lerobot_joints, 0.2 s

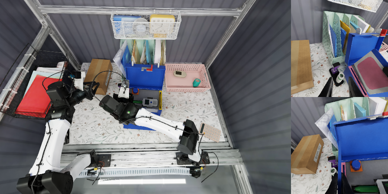R joints 65 118 111 -38 58 52, 349 99 262, 93 -1 -38, -10 -98 -20, 5. L joints 9 68 58 -15 39 3, 374 257 292, 80 -51 -30, -46 -86 23, 27. Camera 1 1 850, 46 -2 -89, -3 -100 1
{"right_j1.pos": 64.9, "right_j2.pos": 117.6, "right_j3.pos": 110.7, "right_j4.pos": -37.6, "right_j5.pos": 58.5, "right_j6.pos": 52.1, "right_grip.pos": 5, "left_j1.pos": 8.6, "left_j2.pos": 67.8, "left_j3.pos": 58.1, "left_j4.pos": -15.0, "left_j5.pos": 39.0, "left_j6.pos": 3.4, "left_grip.pos": 30}

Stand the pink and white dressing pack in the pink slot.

{"right_j1.pos": 66.0, "right_j2.pos": 123.0, "right_j3.pos": 117.0, "right_j4.pos": -43.7, "right_j5.pos": 63.0, "right_j6.pos": 49.5, "right_grip.pos": 0, "left_j1.pos": 8.3, "left_j2.pos": 70.3, "left_j3.pos": 61.2, "left_j4.pos": -18.5, "left_j5.pos": 37.4, "left_j6.pos": 9.8, "left_grip.pos": 30}
